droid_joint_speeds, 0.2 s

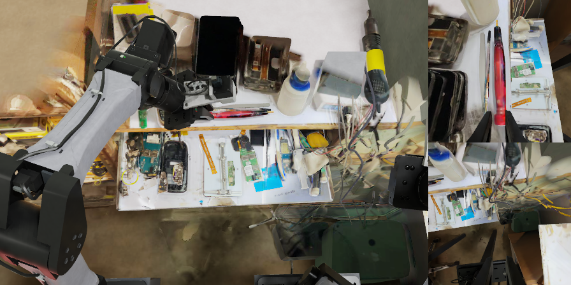R joints -38 64 85 -89 -12 -28, 181 -305 336, 41 -5 -91, -13 -99 0, 16. L joints -20 108 82 -47 37 65, 350 -18 171, 1 -63 -77, -100 1 -2, 17. Camera 58 -25 877, 31 -1 -95, -2 -100 0

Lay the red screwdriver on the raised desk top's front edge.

[0.00, 0.00, 0.00, 0.00, 0.00, 0.00, 0.83, 0.00, 0.01, 0.00, 0.00, -0.01, -0.03, 0.87]
